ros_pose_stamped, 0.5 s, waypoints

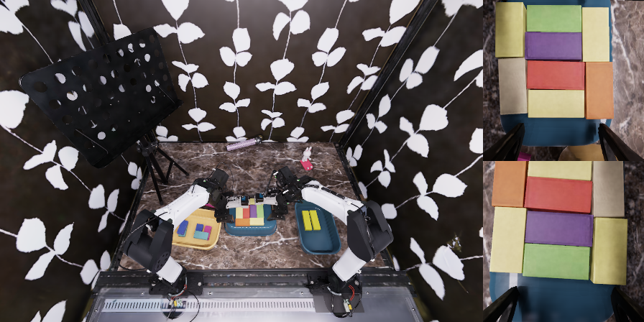R 274 -64 82, -3 48 -88, 100 5 0, 92. L 257 98 88, 0 -45 -89, -100 2 -1, 81. Camera -101 71 899, 62 -2 -78, -1 -100 2
right_pose: {position: {x: 0.2738, y: -0.0639, z: 0.0823}, orientation: {x: -0.669, y: -0.701, z: -0.169, w: 0.181}}
right_gripper: {position: 0.0919}
left_pose: {position: {x: 0.2573, y: 0.0983, z: 0.0877}, orientation: {x: 0.681, y: -0.695, z: 0.164, w: 0.161}}
left_gripper: {position: 0.0814}

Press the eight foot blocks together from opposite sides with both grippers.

right_pose: {position: {x: 0.2731, y: -0.0573, z: 0.0846}, orientation: {x: -0.669, y: -0.699, z: -0.178, w: 0.179}}
right_gripper: {position: 0.0933}
left_pose: {position: {x: 0.2574, y: 0.0985, z: 0.0876}, orientation: {x: 0.681, y: -0.695, z: 0.164, w: 0.161}}
left_gripper: {position: 0.0809}
